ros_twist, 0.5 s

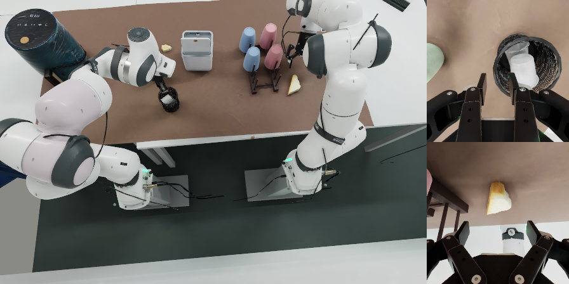R 411 -421 78, -69 16 -71, -23 -97 0, 87. L 348 220 116, 2 0 -100, -91 -41 -1, 32. Camera -221 28 1098, 29 -2 -96, -8 -100 -1

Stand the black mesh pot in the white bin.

right_twist: {linear: {x: 0.000, y: 0.000, z: 0.000}, angular: {x: 0.00, y: 0.00, z: 0.00}}
right_gripper: {position: 0.088}
left_twist: {linear: {x: -0.001, y: -0.001, z: -0.019}, angular: {x: 0.00, y: 0.00, z: 0.00}}
left_gripper: {position: 0.032}
